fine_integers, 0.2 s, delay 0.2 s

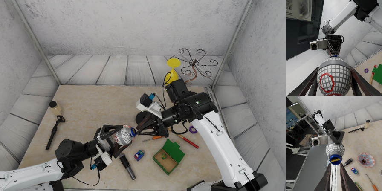R 158 -63 385, -20 88 -42, 94 6 -33, 22. L 149 -4 359, 21 -90 38, -38 -44 -82, 64. Camera -131 -80 895, 66 2 -75, 2 -100 -1
15797,-6260,38486,-15624,-13494,-6190,2217,14902,-360,35940,5800,-15324,24274,6425

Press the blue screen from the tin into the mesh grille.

15811,-6242,38426,-15625,-13473,-6139,1110,14922,-335,35953,5807,-15307,24283,5368
